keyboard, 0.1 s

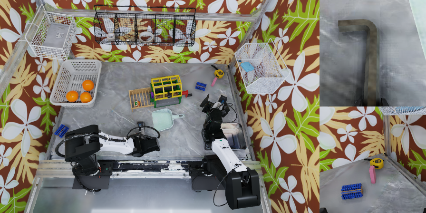R 319 779 483, 36 13 92, 92 13 -38, 92. L -80 964 338, 1 76 65, 100 0 -2, 16. Camera 981, 2 87 49, 100 -2 0

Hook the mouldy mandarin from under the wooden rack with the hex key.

L> d2 x1
